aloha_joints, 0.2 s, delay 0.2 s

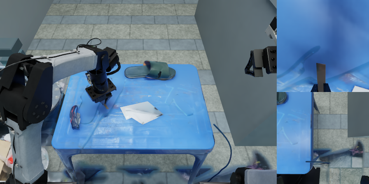R joints -12 77 98 -85 -5 -12, 272 -354 310, 44 0 -90, 1 -100 1, 92. L joints -26 119 89 -63 0 -61, 339 143 45, -6 2 -100, 58 -81 -5, 8. Camera -85 -1 692, 59 0 -81, 0 -100 0
[-0.455, 2.080, 1.556, -1.106, 0.006, -1.072, 0.09, -0.208, 1.348, 1.713, -1.481, -0.088, -0.209, 1.00]

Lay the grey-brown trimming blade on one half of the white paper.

[-0.621, 2.166, 1.777, -1.189, 0.002, -1.085, 0.04, -0.208, 1.348, 1.713, -1.481, -0.088, -0.209, 1.00]
